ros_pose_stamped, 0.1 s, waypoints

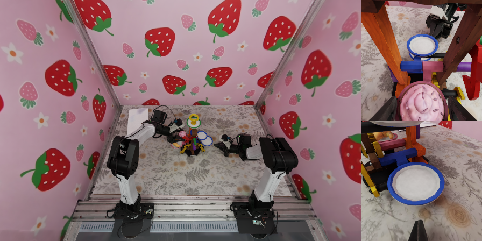R 361 -171 32, 42 82 -38, 89 -45 2, 0. L 375 57 140, 5 -87 -49, -100 -7 3, 66. Camera -118 62 886, 63 0 -78, -1 -100 -1
right_pose: {position: {x: 0.3615, y: -0.1708, z: 0.0324}, orientation: {x: -0.704, y: -0.439, z: -0.479, w: 0.287}}
right_gripper: {position: 0.0000}
left_pose: {position: {x: 0.3755, y: 0.0573, z: 0.1395}, orientation: {x: 0.638, y: -0.583, z: 0.359, w: 0.352}}
left_gripper: {position: 0.0658}

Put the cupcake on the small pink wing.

right_pose: {position: {x: 0.3610, y: -0.1702, z: 0.0322}, orientation: {x: -0.706, y: -0.436, z: -0.480, w: 0.285}}
left_pose: {position: {x: 0.3659, y: 0.1003, z: 0.1669}, orientation: {x: 0.638, y: -0.582, z: 0.364, w: 0.348}}
left_gripper: {position: 0.0660}
